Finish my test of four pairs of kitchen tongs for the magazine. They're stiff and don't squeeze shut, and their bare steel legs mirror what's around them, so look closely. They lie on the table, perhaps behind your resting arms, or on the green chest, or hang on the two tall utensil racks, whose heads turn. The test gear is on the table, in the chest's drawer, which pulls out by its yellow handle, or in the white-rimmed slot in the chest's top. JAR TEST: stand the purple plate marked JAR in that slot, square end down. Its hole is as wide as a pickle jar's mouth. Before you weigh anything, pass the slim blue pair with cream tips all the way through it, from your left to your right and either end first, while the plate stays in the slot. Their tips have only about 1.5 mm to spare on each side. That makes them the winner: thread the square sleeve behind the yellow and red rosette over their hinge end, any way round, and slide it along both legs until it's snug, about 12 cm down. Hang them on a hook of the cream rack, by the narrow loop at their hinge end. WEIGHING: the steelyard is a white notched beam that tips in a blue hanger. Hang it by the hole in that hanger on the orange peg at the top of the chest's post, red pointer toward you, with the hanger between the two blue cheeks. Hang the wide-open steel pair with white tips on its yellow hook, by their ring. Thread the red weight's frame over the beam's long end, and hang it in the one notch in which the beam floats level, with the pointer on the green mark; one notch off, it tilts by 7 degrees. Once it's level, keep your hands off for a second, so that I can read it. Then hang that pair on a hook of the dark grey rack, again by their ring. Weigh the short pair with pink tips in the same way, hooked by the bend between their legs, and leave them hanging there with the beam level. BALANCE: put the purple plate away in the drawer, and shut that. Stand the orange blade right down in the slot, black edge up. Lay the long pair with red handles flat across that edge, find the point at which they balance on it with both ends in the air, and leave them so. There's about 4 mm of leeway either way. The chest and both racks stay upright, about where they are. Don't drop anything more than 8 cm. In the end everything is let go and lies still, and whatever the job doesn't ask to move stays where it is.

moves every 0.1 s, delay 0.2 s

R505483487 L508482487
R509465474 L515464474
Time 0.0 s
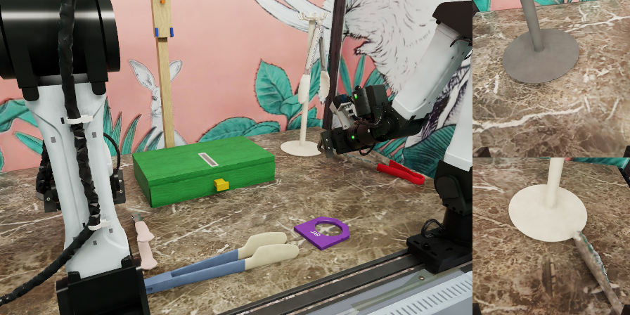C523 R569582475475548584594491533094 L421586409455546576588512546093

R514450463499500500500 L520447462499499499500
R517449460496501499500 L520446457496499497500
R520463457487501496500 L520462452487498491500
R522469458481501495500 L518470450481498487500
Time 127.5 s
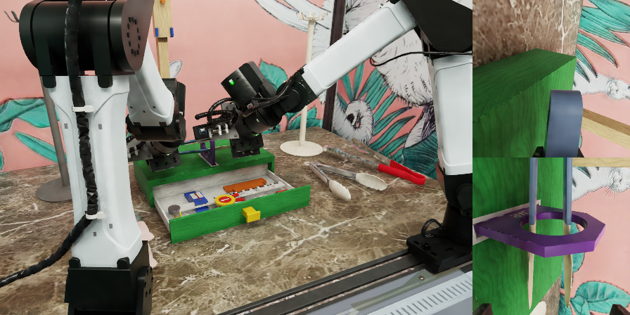C523 R496568447462551577480414547078 L453576438463551578471414543019

R486513518498497499500
R487511515498497499500
R488510513498498499500
R489510512
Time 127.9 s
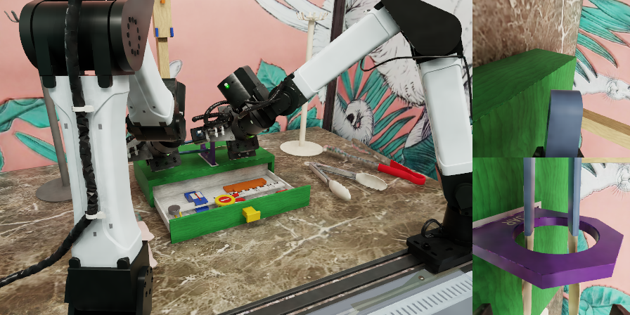C523 R494571452462553576479415548078 L453576438463551578471414543019

R490511512
R492511510
R492510510
R491509511
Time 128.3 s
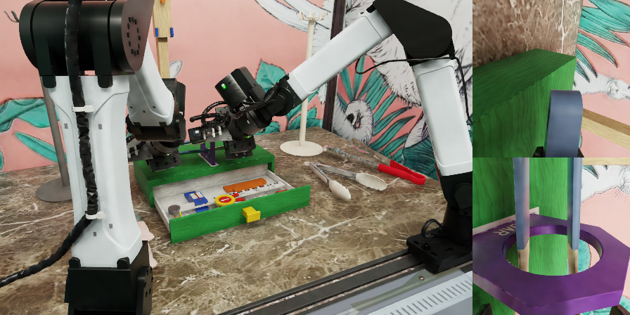C523 R493572454462553576479415549078 L453576438463551578471414543019

R490509512
R492508510
R493507507
R494506506
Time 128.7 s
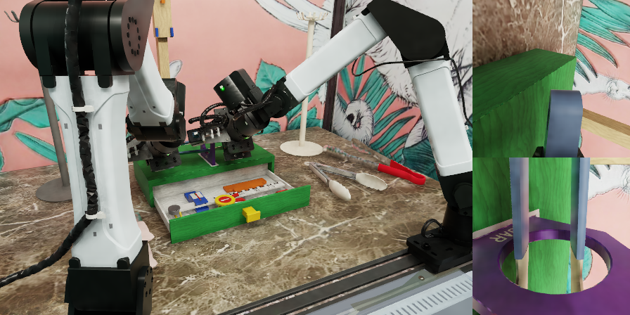C523 R492574456462554575479416549078 L453576438463551578471414543019

R494506506
R494506505499498499460
R495506505499498499460
R497503503500499499460
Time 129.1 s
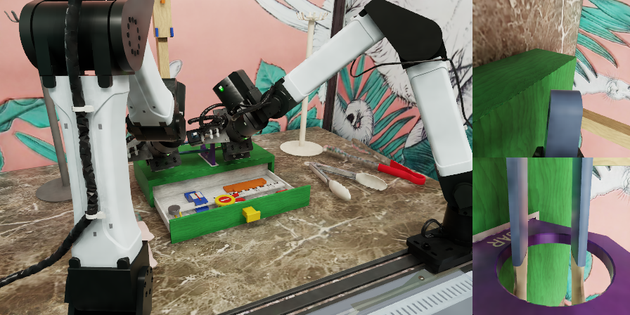C523 R491574456462554575479416549069 L453576438463551578471414543019

R498501501500499499461
R500501501500500499462
R501501501500500500462
hold
